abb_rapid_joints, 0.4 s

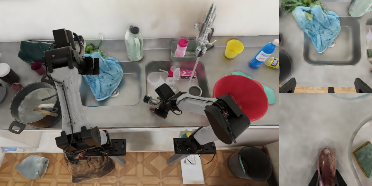R joints 37 82 33 -22 -10 -29, 197 -47 150, 14 33 -93, 92 -40 0, 24. L joints 13 77 99 -83 6 11, 280 278 457, 50 1 -87, 0 -100 -1, 95. Camera -152 44 1037, 47 1 -89, -2 -100 -2
T_ROB_R: MoveAbsJ [36.5,82.5,32.9,-22.1,-10.1,-28.9], vmax, fine, tool0;
T_ROB_R: g_MoveTo 24.1;
T_ROB_L: MoveAbsJ [13.2,76.7,98.6,-82.7,6.1,11.5], vmax, fine, tool0;
T_ROB_L: g_MoveTo 94.6;

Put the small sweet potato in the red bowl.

T_ROB_R: MoveAbsJ [36.3,81.4,33.4,-23.4,-10.0,-28.7], vmax, fine, tool0;
T_ROB_R: g_MoveTo 17.9;
